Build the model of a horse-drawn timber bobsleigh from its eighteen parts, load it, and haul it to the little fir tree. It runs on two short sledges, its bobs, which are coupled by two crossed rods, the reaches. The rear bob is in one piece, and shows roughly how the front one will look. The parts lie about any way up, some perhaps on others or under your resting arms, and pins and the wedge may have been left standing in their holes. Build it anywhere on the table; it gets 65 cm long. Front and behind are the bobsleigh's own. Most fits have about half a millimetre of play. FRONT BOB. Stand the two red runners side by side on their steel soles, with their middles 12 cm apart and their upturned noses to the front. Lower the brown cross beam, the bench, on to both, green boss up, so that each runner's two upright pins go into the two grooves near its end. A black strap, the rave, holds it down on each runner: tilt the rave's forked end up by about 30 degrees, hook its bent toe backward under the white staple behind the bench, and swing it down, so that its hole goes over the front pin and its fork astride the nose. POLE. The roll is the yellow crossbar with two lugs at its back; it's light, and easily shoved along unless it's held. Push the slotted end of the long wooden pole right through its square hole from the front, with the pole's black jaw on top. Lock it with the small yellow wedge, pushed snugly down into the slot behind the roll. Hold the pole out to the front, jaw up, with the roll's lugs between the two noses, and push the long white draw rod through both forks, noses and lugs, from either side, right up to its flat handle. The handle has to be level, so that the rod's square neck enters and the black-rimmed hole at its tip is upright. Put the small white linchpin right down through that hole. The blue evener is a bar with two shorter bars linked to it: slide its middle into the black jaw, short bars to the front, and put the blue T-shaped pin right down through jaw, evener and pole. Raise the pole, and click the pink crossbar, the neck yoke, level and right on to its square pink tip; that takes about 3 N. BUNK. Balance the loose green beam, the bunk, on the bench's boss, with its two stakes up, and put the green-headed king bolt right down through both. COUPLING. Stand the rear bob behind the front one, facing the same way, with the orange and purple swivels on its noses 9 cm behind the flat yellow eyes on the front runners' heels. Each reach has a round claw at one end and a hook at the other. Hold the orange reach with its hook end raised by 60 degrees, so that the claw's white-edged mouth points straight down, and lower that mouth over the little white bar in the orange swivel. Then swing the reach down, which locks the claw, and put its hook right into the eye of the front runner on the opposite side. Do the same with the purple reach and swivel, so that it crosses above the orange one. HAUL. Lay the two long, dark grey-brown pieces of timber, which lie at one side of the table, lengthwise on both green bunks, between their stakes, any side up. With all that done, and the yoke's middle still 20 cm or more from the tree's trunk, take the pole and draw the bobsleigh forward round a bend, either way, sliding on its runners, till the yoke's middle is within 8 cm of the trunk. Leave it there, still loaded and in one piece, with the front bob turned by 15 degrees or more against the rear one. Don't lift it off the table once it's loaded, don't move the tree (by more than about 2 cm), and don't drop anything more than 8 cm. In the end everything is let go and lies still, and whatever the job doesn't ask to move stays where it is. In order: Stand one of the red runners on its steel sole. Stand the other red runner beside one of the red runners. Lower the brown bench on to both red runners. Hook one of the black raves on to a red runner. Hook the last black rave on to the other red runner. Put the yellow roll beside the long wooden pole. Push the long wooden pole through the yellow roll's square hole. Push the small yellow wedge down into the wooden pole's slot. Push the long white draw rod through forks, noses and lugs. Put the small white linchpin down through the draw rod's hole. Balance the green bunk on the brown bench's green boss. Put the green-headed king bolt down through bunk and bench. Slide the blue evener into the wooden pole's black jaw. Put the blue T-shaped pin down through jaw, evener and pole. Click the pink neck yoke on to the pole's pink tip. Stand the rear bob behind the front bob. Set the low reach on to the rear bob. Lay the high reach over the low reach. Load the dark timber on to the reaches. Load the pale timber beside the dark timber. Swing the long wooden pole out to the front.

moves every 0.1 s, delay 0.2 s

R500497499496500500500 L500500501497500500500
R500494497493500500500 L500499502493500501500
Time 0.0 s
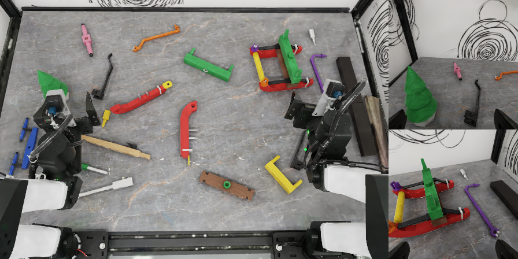C569 R581689350510535593599509486092 L423679343483508598599503517093

R500468498494500500491 L501481502494500501500
R500441500497500500491 L501463503496500500500
R494430505494499501472 L504449505494501499478
R488436505487498502477 L507449507490502499478
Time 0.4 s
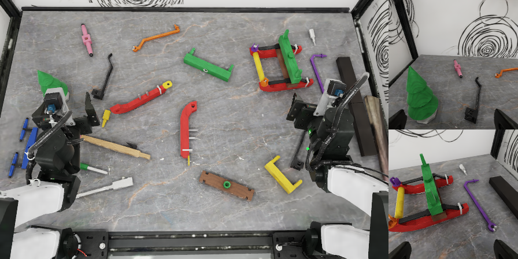C569 R581685348510539591599509486087 L423676343483511598598504517093

R481457500477497502468 L513461511480504498471
R474471492470495502480 L519477513472506498482
R473476479467495501488 L522489506465507498478
R475477470465496500500 L523493498463508497486
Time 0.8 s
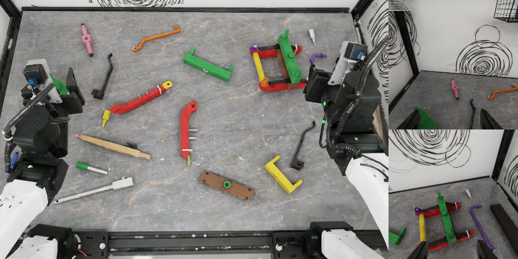C569 R577657353506541591599510489047 L425652347484512598599502515059

R478476455464496499500 L521495484461507497493
R480474443464496497500 L519494473461506497500
R485472431466496496500 L517493458460505497500
R489472423467496495500 L513491448460504497500
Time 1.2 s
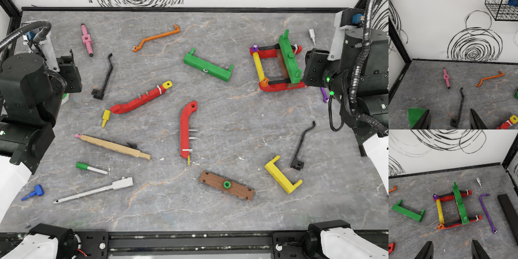C569 R567642349499563578599508494041 L432641349491538592600503508041

R497478424470497494500 L508490437462503498500
R502483427473498493500 L505489430463502498500
R505492440478499494500 L501492429467502499500
R506496452483499494500 L499493433470501500500
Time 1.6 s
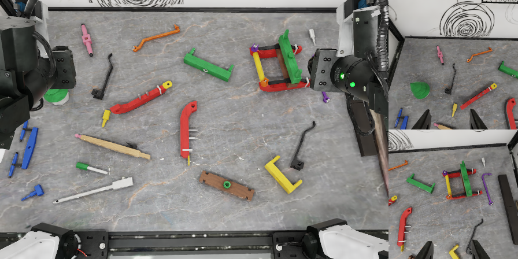C569 R562626332496578562600505500041 L436630339497564577600501503041

R507502468487500496500 L497499444475501500500
R506504480491501496500 L497501454480500500500
R505504488494501497500 L497505468485500500500
R503502493496501498500 L499506479490500500500
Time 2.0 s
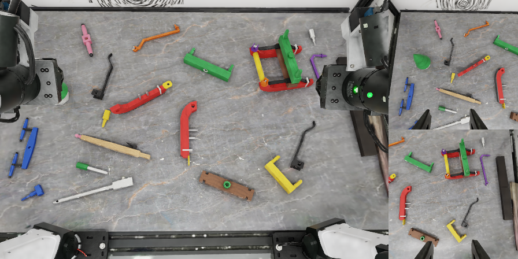C569 R562623320497586552600502502041 L437623323500578562600500501041

R503500495498501498500 L500505488493500500500
R502499496 L501504493496500500500
R502499497 L501502496
R502499498 L501501497
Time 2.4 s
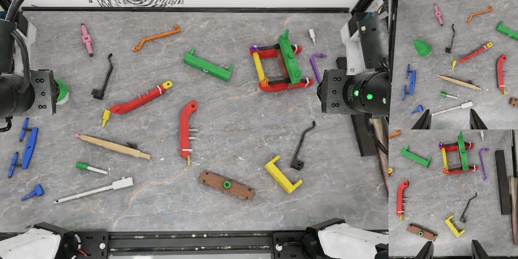C569 R563624319499587549600501501041 L436624318499583555600500501041

R502500498 L501500497
R501501498 L501500498
R501501498
hold
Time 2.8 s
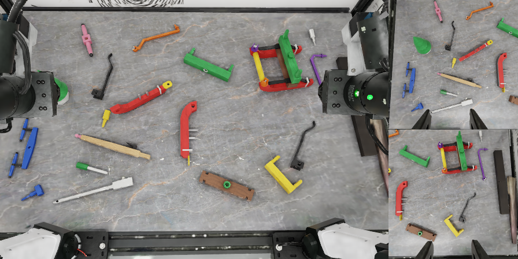C569 R563624318500587549600500501041 L436624317499584554600500501041

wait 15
L507504510500499499500
L514508520500498498500
L529522533497498497500
L540535544495498497500
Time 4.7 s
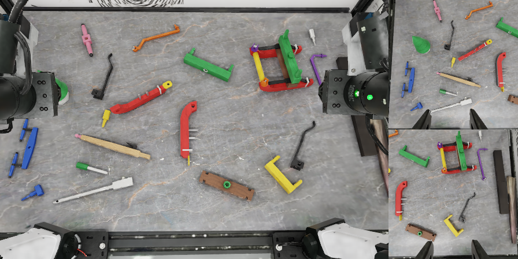C569 R563624318500587549600500500041 L437624317500585553600499501041

L549548546493498497506
L553554546493497497506
L556556539495496497505
L557558534495496497500
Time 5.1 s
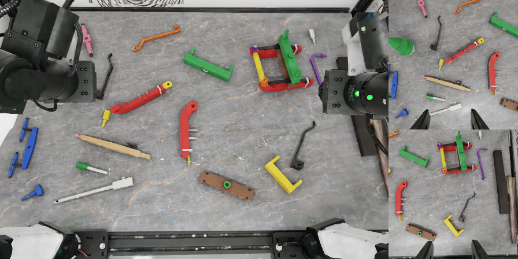C569 R563624318500587549600500500041 L451636328503589546600497499045

L557561526496495498500
L555564522496495499500
L553568513496495500500
L551570508496495501500
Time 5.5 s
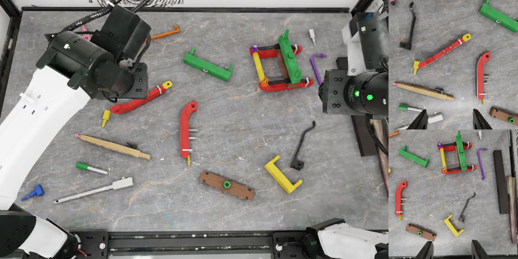C569 R563624318500587549600500500041 L470656336504593537600496499048

L547571501496495502500
L544572496496495502500
L534567493496496503500
L527561492497497503500
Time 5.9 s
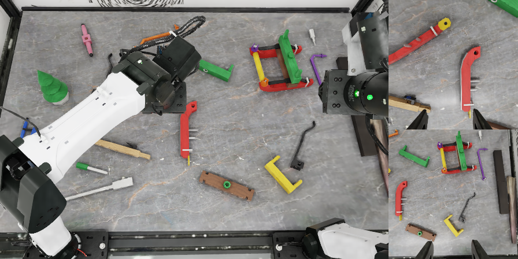C569 R563624318500587549600500500041 L487678336503595530600497499048

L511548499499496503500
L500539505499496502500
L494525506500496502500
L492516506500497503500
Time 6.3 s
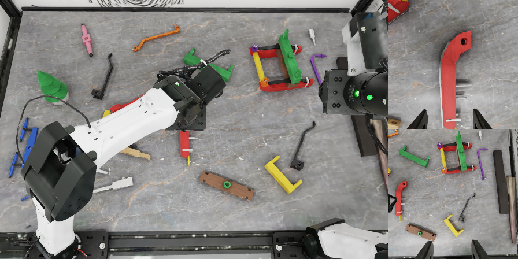C569 R563624318500587549600500500041 L497696333501597526600499500048

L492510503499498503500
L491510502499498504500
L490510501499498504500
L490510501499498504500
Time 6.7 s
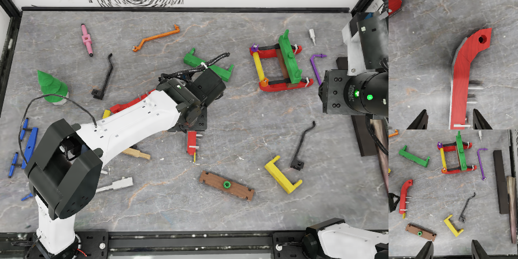C569 R563624318500587549600500500041 L498698334502596527600497501048

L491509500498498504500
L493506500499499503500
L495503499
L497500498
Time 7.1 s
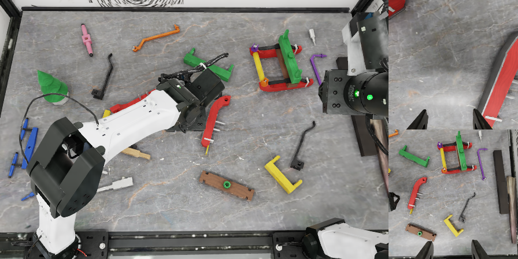C569 R563624318500587549600500500041 L496700334500596526600500502048

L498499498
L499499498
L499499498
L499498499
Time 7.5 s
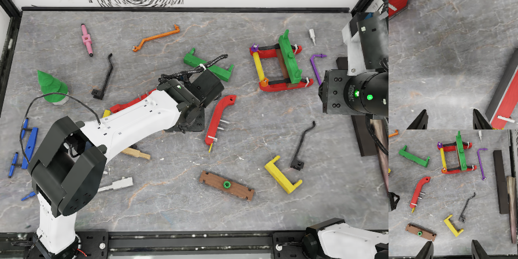C569 R563624318500587549600500500041 L495701334499596526600501502048

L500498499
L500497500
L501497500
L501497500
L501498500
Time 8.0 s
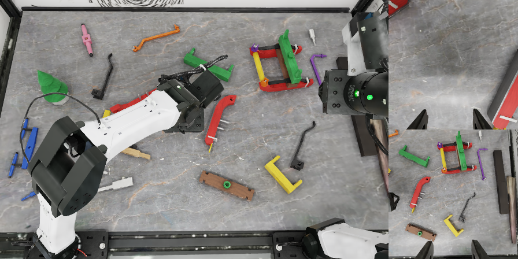C569 R563624318500587549600500500041 L495701334498597526600502502048

L501498501
L501498501
L501497501
L501497501
L501498501
L501498501
L511495502499506501500
L520492503497512503500
L541486510498519503500
L556490514498525504500
L560500510498526504500
L555506507499525504500
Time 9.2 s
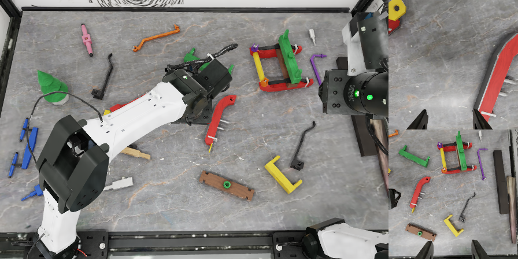C569 R563624318500587549600500500041 L503695339501596529600501493048

L530521503497517505500
L510532502496510505500
L499531498495505505500
L498525499496503504500
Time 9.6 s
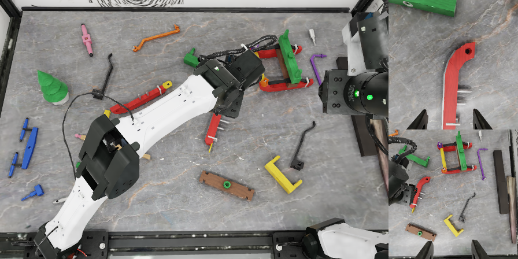C569 R563624318500587549600500500041 L519693343507595530596502473048

L500520500497502502500
L501518499497502502500
L501517499497501501500
L501517499497501501500
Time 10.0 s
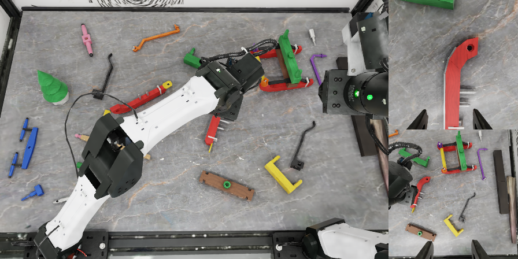C569 R563624318500587549600500500041 L519696343505596529595504470048

L501515500497501501500
L501511500
L501505500
L502499501
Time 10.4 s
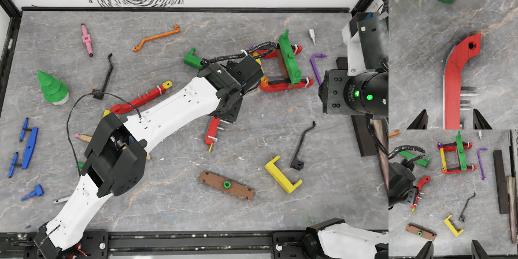C569 R563624318500587549600500500041 L519700343504596526595504469048

L502497501
L501497501
L500497500
L500497500
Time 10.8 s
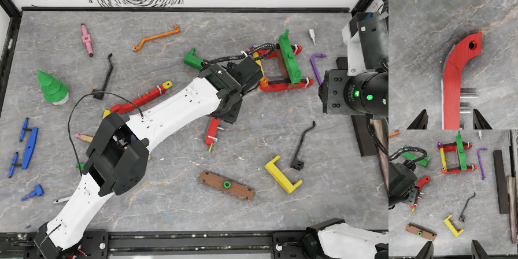C569 R563624318500587549600500500041 L519701343504597526595504469048

L500497500
L500497500
L500497500
L500497500
L500497500
L500497500
L500497500
L500497500
L500497500
L500498500
L500498500
L501506504
L502514507502500499500
L502522509
L501530509
L501528508500500501500
L502528507
L501526504
